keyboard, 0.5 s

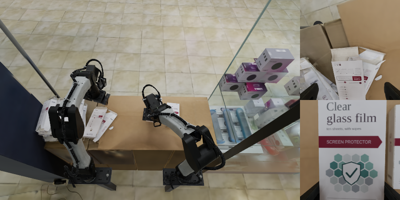R 42 861 439, -5 91 41, 99 9 -9, 81. L -276 817 509, 1 100 9, 96 1 -28, 92. Camera 943, 2 84 54, 100 -2 0

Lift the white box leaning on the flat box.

R> a1 s1 x3 L> d1 f21 q1 l1
